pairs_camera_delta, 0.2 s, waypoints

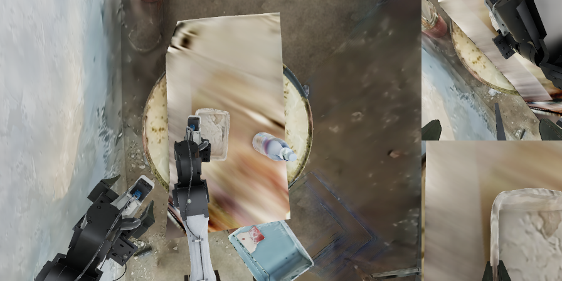R -48 -23 890, 5 -67 74, 100 7 0, 6. L -174 118 665, 24 -45 86, 75 65 14, 92. Camera 1850, 10 8 -99

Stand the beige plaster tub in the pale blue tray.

R: position x=+6 y=+18 z=-38 rotation rx=+1.9 ry=-0.2 rz=+0.1 grip=-6 | L: position x=+0 y=+0 z=+0
